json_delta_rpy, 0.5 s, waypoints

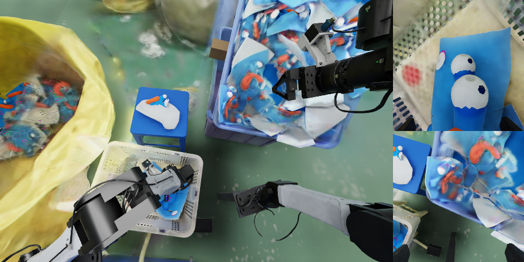R 277 -373 885, 46 1 -89, 1 -100 0, 95. L 163 59 424, 19 38 -91, 48 -84 -25, 81. Camera 92 -23 1194, 34 -20 -92, -25 -96 12

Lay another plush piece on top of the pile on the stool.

{"right": {"position": {"x": 0.0, "y": 0.1, "z": 0.1}}, "left": {"position": {"x": 4.9, "y": 1.9, "z": -7.5}, "rotation": {"roll": -0.7, "pitch": -0.8, "yaw": -0.3}, "grip": 0.86}}
